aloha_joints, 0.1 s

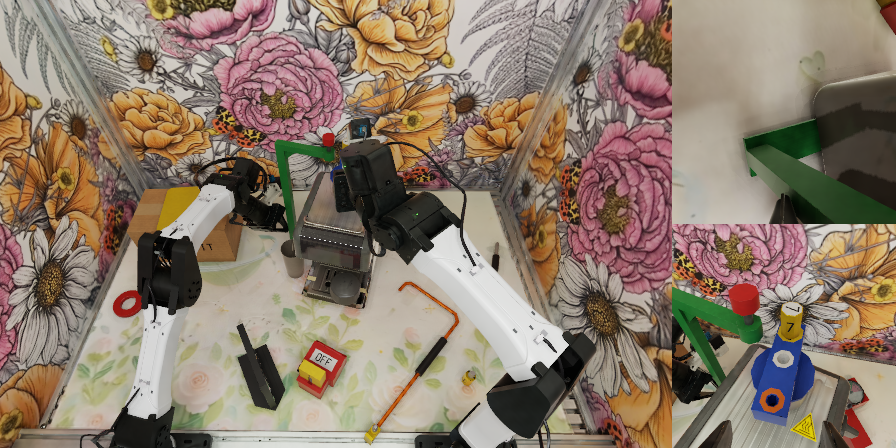R joints 40 91 104 -42 26 13, 389 -80 404, 89 16 -42, 17 -98 0, 49. L joints -12 143 130 -59 31 3, 520 100 88, 16 -57 -81, -40 -79 47, 0. Camera -124 -52 883, 64 1 -77, 1 -100 -1
[-0.213, 2.503, 2.276, -1.028, 0.542, 0.053, 0.00, 0.692, 1.586, 1.822, -0.730, 0.454, 0.228, 0.51]

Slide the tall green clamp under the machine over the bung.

[-0.218, 2.459, 2.233, -0.999, 0.548, 0.036, 0.00, 0.692, 1.586, 1.822, -0.730, 0.454, 0.228, 0.51]
